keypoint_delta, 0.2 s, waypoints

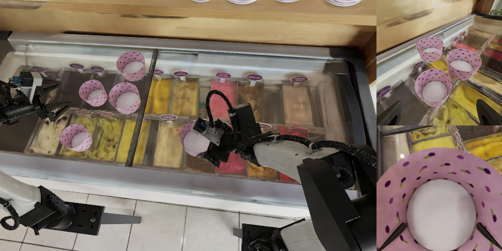R 19 676 234, -66 72 23, 37 4 93, 88. L -441 591 386, 78 32 54, 57 0 -82, 93. Camera 730, -5 91 41, 100 5 0

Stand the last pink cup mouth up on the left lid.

R431501519503502505493494499 L500500500503499494499501503
